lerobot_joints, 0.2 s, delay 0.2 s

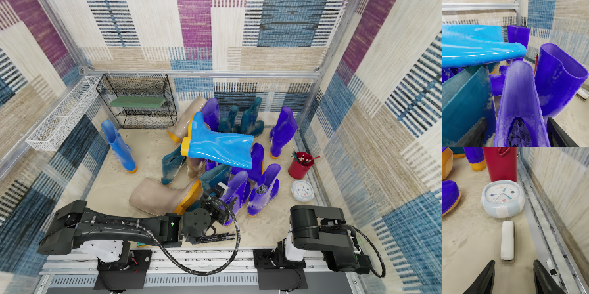R joints -99 81 23 -33 -64 -90, 123 -485 53, 88 -14 -46, -16 -99 -1, 44. L joints -85 83 52 17 -47 -10, 161 -95 254, 78 -60 -19, -61 -79 -1, 65. Camera -133 -68 868, 64 -1 -77, -1 -100 1
{"right_j1.pos": -99.3, "right_j2.pos": 81.2, "right_j3.pos": 23.2, "right_j4.pos": -33.1, "right_j5.pos": -63.5, "right_j6.pos": -90.1, "right_grip.pos": 48, "left_j1.pos": -85.1, "left_j2.pos": 83.3, "left_j3.pos": 52.0, "left_j4.pos": 16.6, "left_j5.pos": -46.7, "left_j6.pos": -9.8, "left_grip.pos": 70}

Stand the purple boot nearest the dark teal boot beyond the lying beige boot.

{"right_j1.pos": -102.0, "right_j2.pos": 77.4, "right_j3.pos": 27.0, "right_j4.pos": -48.6, "right_j5.pos": -64.2, "right_j6.pos": -98.7, "right_grip.pos": 49, "left_j1.pos": -84.7, "left_j2.pos": 84.6, "left_j3.pos": 52.1, "left_j4.pos": 18.0, "left_j5.pos": -45.7, "left_j6.pos": -9.2, "left_grip.pos": 71}
